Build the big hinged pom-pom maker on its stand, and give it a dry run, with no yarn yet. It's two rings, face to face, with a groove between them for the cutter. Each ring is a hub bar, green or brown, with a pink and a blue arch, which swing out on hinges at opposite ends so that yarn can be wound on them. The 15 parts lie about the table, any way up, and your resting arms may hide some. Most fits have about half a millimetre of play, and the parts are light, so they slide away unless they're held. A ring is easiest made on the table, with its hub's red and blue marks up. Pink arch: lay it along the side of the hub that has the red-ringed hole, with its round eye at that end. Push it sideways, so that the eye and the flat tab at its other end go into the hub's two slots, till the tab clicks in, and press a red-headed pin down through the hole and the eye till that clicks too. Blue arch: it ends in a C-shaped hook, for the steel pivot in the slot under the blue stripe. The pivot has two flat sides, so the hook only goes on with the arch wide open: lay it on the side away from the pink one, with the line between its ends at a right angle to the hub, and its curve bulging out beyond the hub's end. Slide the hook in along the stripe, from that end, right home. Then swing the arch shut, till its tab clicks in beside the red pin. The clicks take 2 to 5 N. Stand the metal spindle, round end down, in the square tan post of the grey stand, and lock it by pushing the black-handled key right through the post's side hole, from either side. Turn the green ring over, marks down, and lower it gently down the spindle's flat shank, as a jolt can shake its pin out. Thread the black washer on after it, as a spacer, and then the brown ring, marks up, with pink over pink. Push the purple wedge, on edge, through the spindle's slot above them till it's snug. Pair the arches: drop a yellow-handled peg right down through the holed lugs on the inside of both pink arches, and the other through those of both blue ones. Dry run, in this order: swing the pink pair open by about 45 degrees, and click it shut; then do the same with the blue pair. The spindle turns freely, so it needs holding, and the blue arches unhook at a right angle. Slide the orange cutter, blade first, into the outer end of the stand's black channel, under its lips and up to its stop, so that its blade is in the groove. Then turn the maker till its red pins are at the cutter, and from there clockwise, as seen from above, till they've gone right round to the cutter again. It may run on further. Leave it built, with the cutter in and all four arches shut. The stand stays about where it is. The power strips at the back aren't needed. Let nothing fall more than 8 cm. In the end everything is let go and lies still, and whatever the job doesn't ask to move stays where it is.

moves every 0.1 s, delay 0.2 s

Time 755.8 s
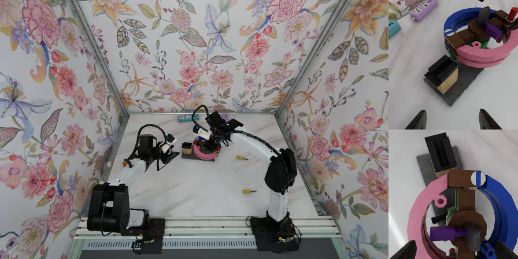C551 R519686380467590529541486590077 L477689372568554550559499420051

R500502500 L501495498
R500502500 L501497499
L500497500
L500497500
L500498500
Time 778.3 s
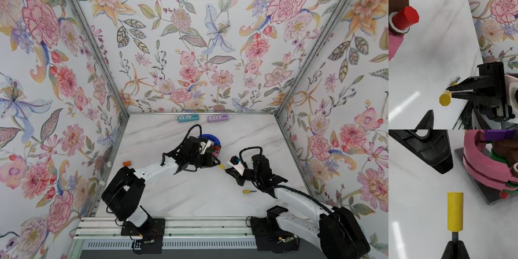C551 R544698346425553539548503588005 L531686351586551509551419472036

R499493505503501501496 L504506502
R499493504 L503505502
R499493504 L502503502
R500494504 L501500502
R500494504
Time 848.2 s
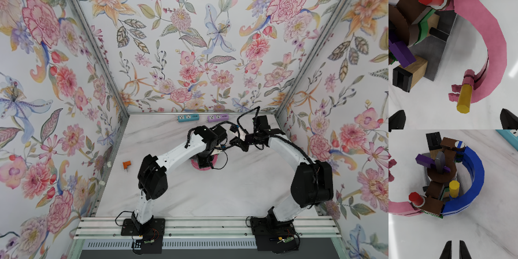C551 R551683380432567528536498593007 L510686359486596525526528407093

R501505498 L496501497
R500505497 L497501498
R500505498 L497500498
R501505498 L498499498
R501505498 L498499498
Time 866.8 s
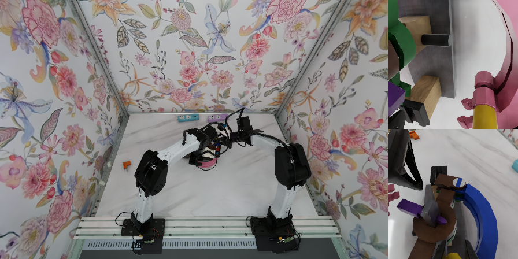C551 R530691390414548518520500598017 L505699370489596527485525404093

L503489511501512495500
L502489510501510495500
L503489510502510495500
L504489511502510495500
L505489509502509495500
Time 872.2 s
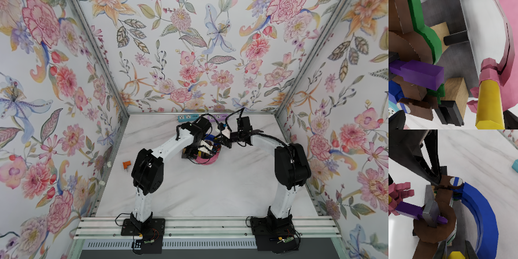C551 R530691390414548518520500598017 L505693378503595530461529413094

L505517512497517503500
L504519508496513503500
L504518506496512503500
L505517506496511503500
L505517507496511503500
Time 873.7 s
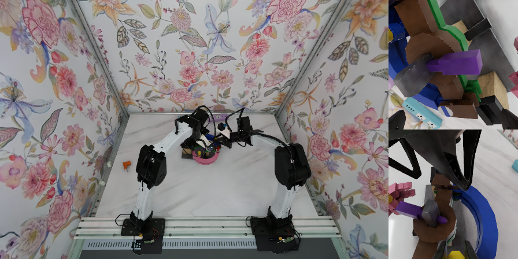C551 R530691390414548518520500598017 L509691388514594531435532432094

L498520496494500503500
L498520496494500503500
L498520496494500503500
L498520496494500503500
L498518496495500503500
L498513497496500502500
L499506497
L499503498
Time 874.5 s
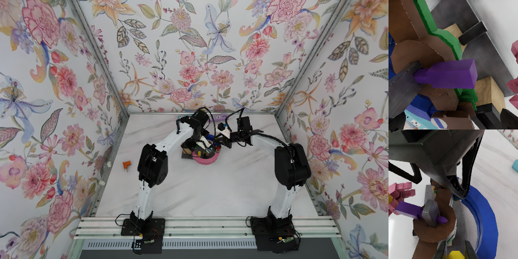C551 R530691390414548518520500598017 L508695387512595527434528431094

L499502498
L499503498
L499503498
L499502498
L499502498
L499503499
L499503499
L499502499
L499502498
L499502498
L500502499
L499502499
L499502499
L500502499
L500496499
L500490498
L500480499
L499475498
L498479491500494500500
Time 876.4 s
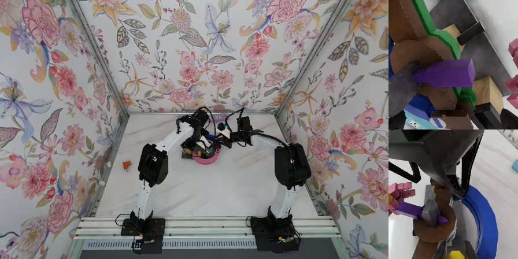C551 R530691390414548518520500598017 L508694387512596526434527430094

L496488483500488500500
L495494475501481500500
L494490473504476499500
L499482474508474497500
L501481477511473496500
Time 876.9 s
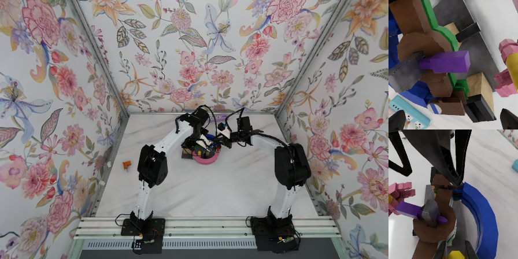C551 R530691390414548518520500598017 L507691384508596526441526423094

L499485481511472495500
L497489484510473496500
L497491489509477496500
L498491492509480497500
L498491493509483497500
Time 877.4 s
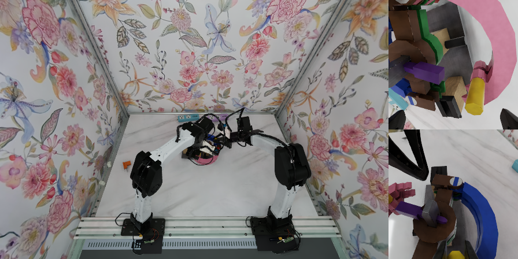C551 R530691390414548518520500598017 L507689374503595532462530412094

L498491492508485497500
L498490492508487497500
L498492495507490498500
L498495498507493498500
L499495500506495498500
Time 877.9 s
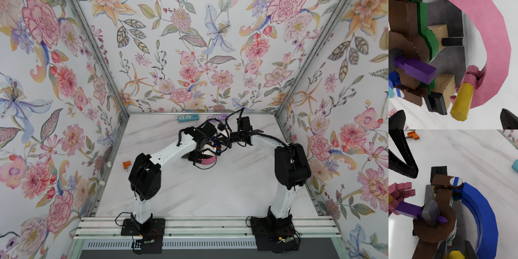C551 R530691390414548518520500598017 L507690371498594535479534408094

L499493500506497499500
L500489500506497498500
L500489500506498499500
L500489500506498499500
L500489499506498499500
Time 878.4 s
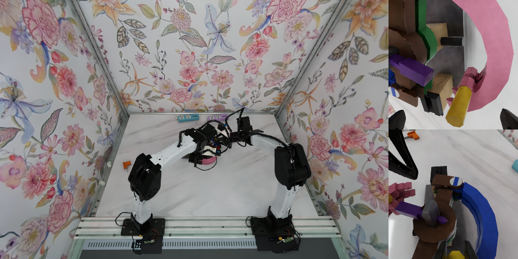C551 R530691390414548518520500598017 L507692370496593536483535408094

L500489499506498499500
L500489499505499499500
L499490499505499499500
L499490499505499499500
L499490499505499499500
L499490499505499499500
L499489499505499499500
L500490499505499499500
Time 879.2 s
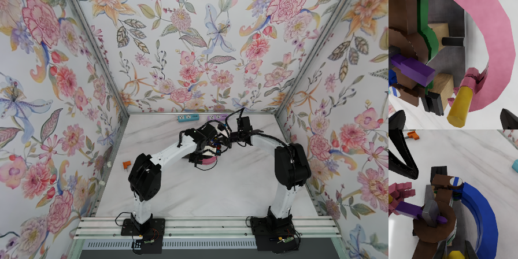C551 R530691390414548518520500598017 L507691370496593537484536408094

L501493500504499499500
L500497500
hold
hold
L500498500
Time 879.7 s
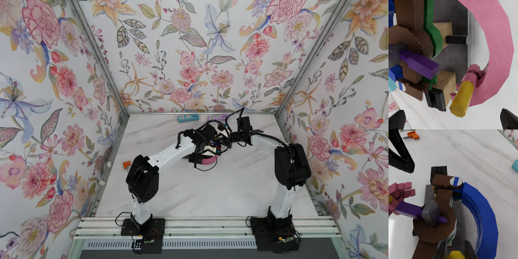C551 R530691390414548518520500598017 L507689370497592540484539409094

L500498500
L500497500
L501497500
L501497500
L501497500
L500497500
L501500500
L501502499
L502506499
L502509499
L502510500
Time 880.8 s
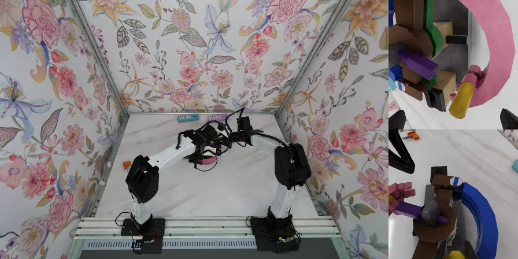C551 R530691390414548518520500598017 L507690370497591541485540409094

L501510501
L501507502
L502506502
L502506502
L501507501
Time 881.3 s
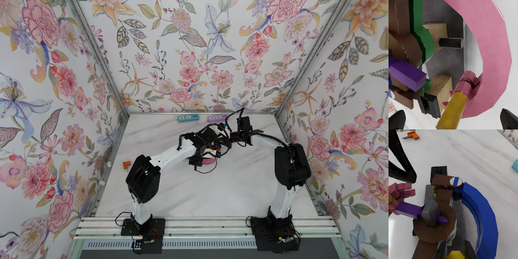C551 R530691390414548518520500598017 L507694369497591540485539409094

L501508501
L501508501
L501506501
L501505501
L501503501
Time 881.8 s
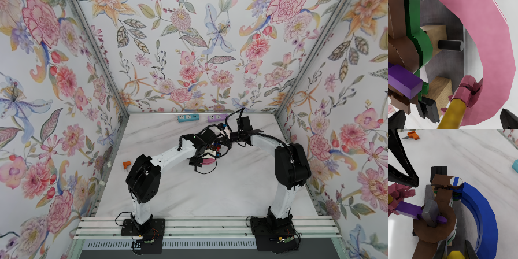C551 R530691390414548518520500598017 L507696370497591541485540410094

L501503501
L500503500
L500503500
L500503500
L500503500
L500503500
L500503500
L500503500
L500503500
L500503500
L500503500
L500503500
L500503500
L500503500
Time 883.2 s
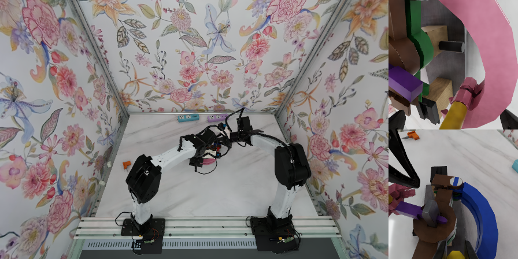C551 R530691390414548518520500598017 L507696370497591542485541410094

L499503500
L499502502499502501500
L499502504499504501500
L499502507499507501500
L500502509499510500500
L500502508499509500500
L499503508499509500500
L499503507499509500500
L499503505498507500500
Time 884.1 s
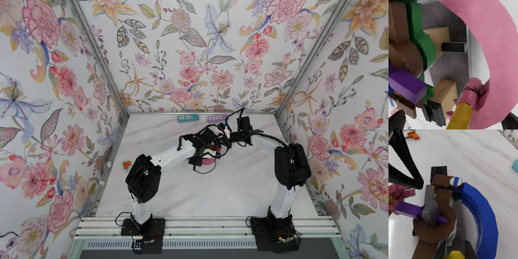C551 R530691390414548518520500598017 L507696372499590543479542412094

L499502504498505500500
L500502503498504499500
L500501502499503499500
L500501502
L500502502
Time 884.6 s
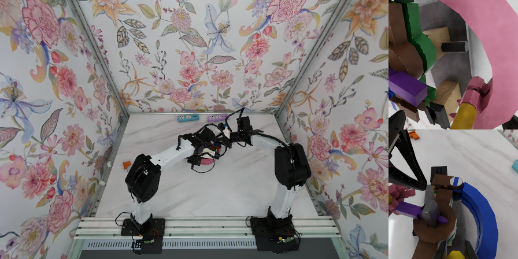C551 R530691390414548518520500598017 L507697372501591543474541413094

L499501502
L499501502
L499501502
L499501502
L499501502
L499501502
L499501501
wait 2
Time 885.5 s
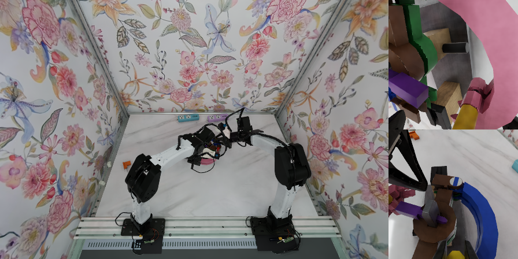C551 R530691390414548518520500598017 L507697373501590543474542413094

hold
hold
L500501503499502500500
L499500506499504500500
L499500508500506500500
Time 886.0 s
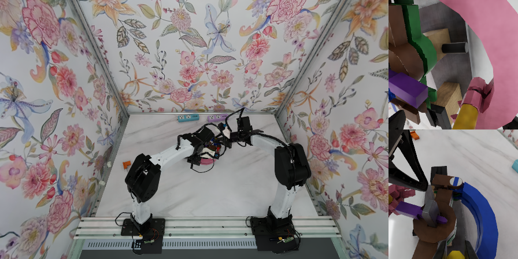C551 R530691390414548518520500598017 L507697373502591542473541413094

L501500510500508500500
L503499510500508499500
L504499509500508499500
L505497510501509499500
L506496508501507499500
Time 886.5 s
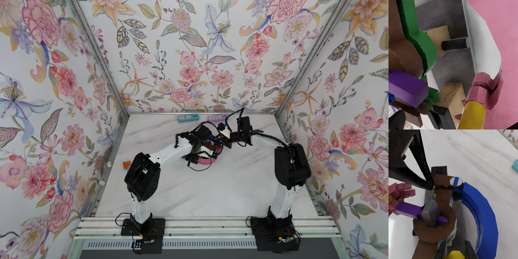C551 R530691390414548518520500598017 L506698375504591540467539414094

L506495507502505499500
L506494505501503499500
L506494505
L505494504
L505495504
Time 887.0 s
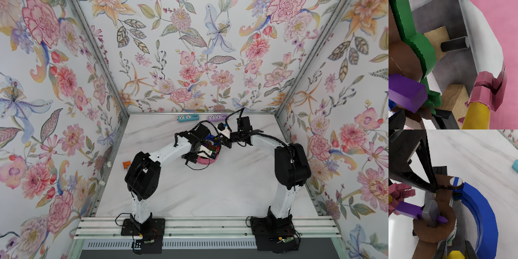C551 R530691390414548518520500598017 L506698376507592539461539416094

L504495504
L504495504
L504495504
L504494504
L504494504
L503495503
L503496502
L503496501
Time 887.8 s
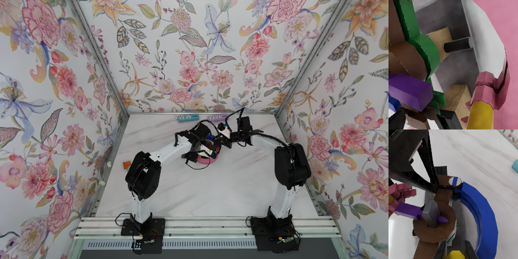C551 R530691390414548518520500598017 L506698377507592540461539417094

L503496502
L503496502
L503496502
L503496501
L503496502
L503497501
L503497501
L503497501
L503497501
L503497501
L503497501
L503497501
L503497501
L503497501
L502498501
L502499501
L502499501
